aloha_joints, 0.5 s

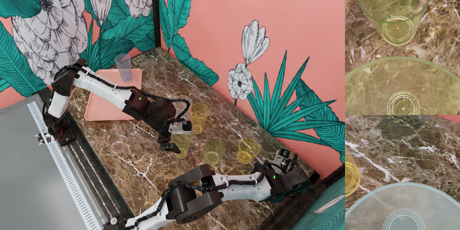R joints -23 129 103 -29 -33 -39, 544 -445 85, 65 31 -69, 43 -90 0, 90. L joints -51 123 95 -20 0 1, 360 -141 95, 42 -52 -74, -78 -62 0, 91. Camera 39 -508 873, 38 50 -78, 79 -61 0
[-0.893, 2.145, 1.660, -0.345, -0.006, 0.013, 0.99, -0.410, 2.248, 1.790, -0.508, -0.573, -0.684, 0.98]

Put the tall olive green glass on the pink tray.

[-0.892, 2.128, 1.654, -0.325, -0.014, 0.011, 0.68, -0.448, 2.188, 1.762, -0.592, -0.592, -0.728, 1.00]
